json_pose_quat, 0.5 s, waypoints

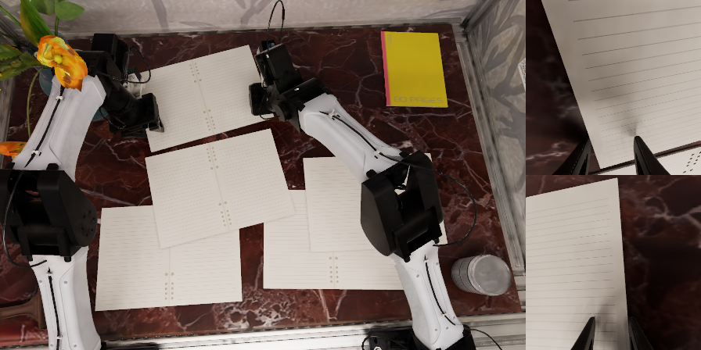R 560 -29 17, 51 25 -82, 18 -97 -19, 32. L 488 228 18, -2 -21 -98, 15 -97 20, 41. Camera 154 8 758, 27 -3 -96, -6 -100 2
{"right": {"position": [0.560, -0.029, 0.017], "rotation": [0.116, -0.952, -0.059, -0.277], "gripper": 0.032}, "left": {"position": [0.488, 0.228, 0.018], "rotation": [0.103, 0.992, 0.072, -0.019], "gripper": 0.041}}

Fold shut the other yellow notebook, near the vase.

{"right": {"position": [0.555, -0.010, 0.013], "rotation": [0.133, -0.949, -0.076, -0.276]}, "left": {"position": [0.500, 0.212, 0.039], "rotation": [0.119, 0.990, 0.041, 0.070], "gripper": 0.040}}
